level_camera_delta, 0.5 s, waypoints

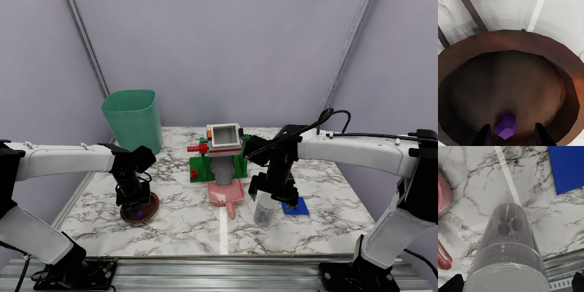R 170 518 347, 1 100 -1, 93 -2 -36, 94. L -273 601 379, 1 100 1, 94 -1 34, 37. Camera 636, 1 64 77, 100 -1 0

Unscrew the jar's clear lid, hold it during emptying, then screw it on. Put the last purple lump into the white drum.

R497505503501502502480 L497523493497500502499
